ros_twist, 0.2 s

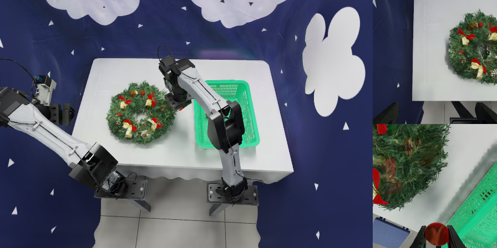R 316 3 157, 2 2 -100, 54 -84 -1, 26. L 186 397 307, 55 -1 -83, 0 -100 1, 92. Camera -171 -43 953, 46 2 -89, 4 -100 1

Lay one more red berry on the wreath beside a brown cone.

right_twist: {linear: {x: 0.019, y: 0.188, z: -0.048}, angular: {x: 0.06, y: -0.04, z: -0.04}}
right_gripper: {position: 0.000}
left_twist: {linear: {x: 0.000, y: 0.000, z: 0.000}, angular: {x: 0.00, y: 0.00, z: 0.00}}
left_gripper: {position: 0.092}
